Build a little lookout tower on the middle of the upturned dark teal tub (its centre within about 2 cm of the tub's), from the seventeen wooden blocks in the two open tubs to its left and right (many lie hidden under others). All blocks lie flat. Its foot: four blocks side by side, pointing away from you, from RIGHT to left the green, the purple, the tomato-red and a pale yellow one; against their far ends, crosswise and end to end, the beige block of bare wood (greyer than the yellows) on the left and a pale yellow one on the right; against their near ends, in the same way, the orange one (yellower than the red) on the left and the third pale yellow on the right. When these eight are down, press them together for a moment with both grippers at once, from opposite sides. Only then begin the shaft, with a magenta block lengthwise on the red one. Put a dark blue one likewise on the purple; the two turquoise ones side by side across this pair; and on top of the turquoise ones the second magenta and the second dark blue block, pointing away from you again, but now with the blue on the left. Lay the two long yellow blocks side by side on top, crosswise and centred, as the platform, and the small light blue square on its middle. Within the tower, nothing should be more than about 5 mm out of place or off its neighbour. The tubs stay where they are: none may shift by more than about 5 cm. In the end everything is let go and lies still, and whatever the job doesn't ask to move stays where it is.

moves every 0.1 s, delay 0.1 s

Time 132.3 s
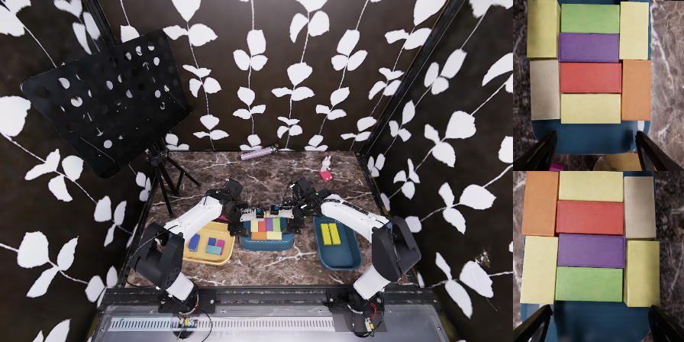C552 R528706342452587502501498600091 L493707338544590499497501400081

R497501499
R498501498499501502500
R498501498
R499502498498501501496
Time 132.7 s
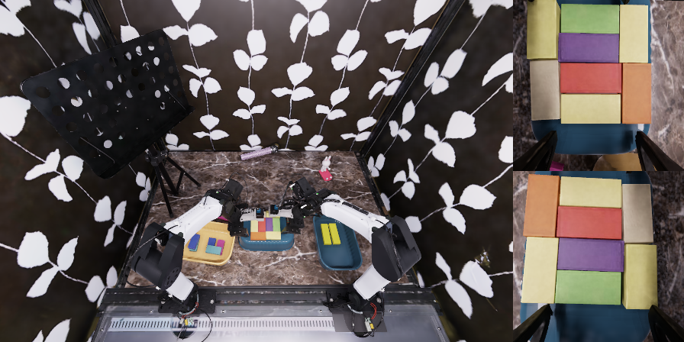C552 R527706343450586502500497600091 L494707338544590499497501400081

R500502498
R501502498
R501502498
R501503497
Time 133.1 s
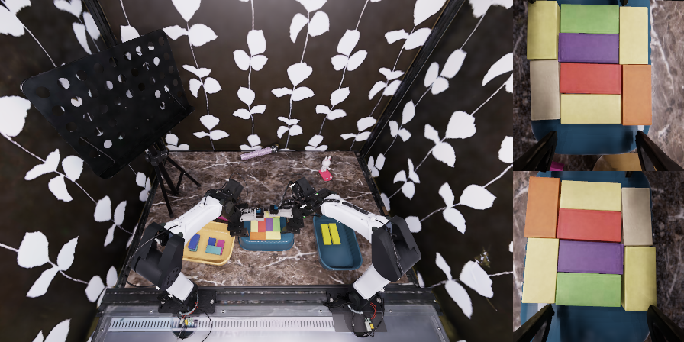C552 R527706343449586502500498600088 L494707338544590499497501400081

R501502497
R501502498
R501502498
R501503498
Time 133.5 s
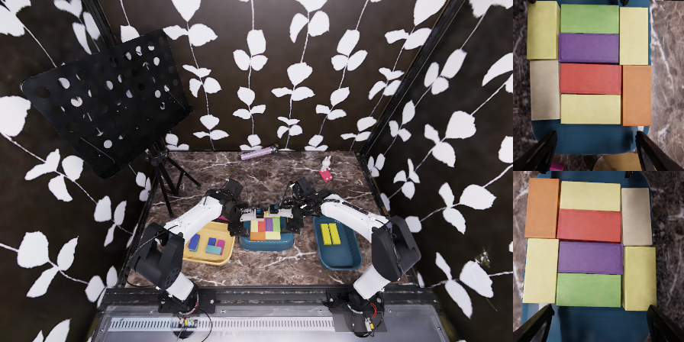C552 R527706343449586502501498600088 L494707338545590499497501400081

R501502498
R502502498
R502503498
R501503498
R501502498
R501502498
R501502499
R502502498
R501502499
R501502498
R501502498
R502502499
R501500499
R501498499
R501496500
R502494500
R506494502500499499500
R510495502500497497500
R510496502500496497505
R507495504501496497505
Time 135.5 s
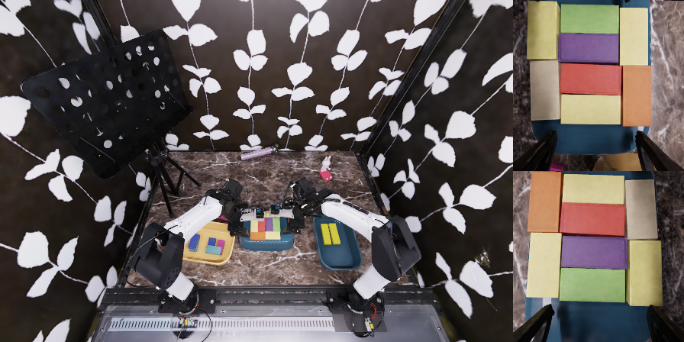C552 R528706342450586500501501600088 L494707338545590499497501400081

R502492508504496500500
R499492510505497501500
R498494510505498501500
R497495510505498501500
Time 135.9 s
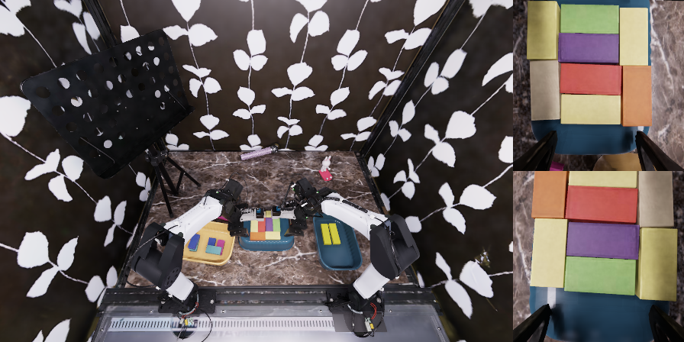C552 R530708340452588496499504600092 L494707338545590499497501400081

R496496510505499501500
R496496510505499501500
R496496510505499501500
R497496509505499501500
R497496509504499501500
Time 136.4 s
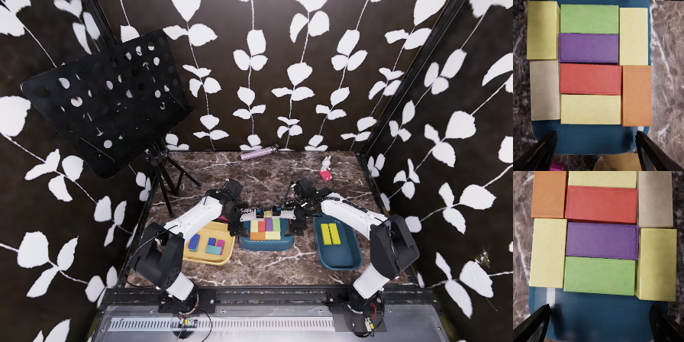C552 R530708341452588496498504600092 L494707338545590499497501400081

R497496508504499501500
R498496507503499500500
R498496506503499500500
R499496505
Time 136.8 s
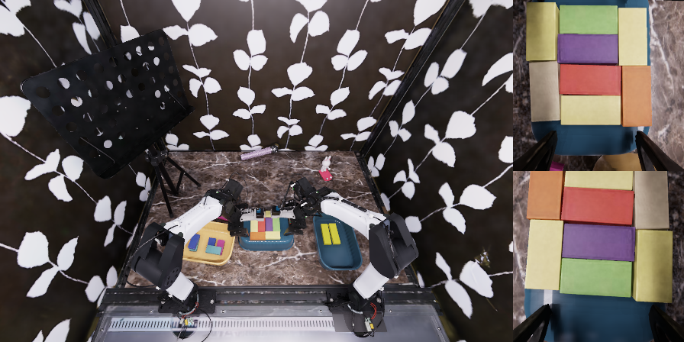C552 R530708341452588497498502600092 L494707338545590499497501400081

R500496503
R500496502
R499497501
R500497500
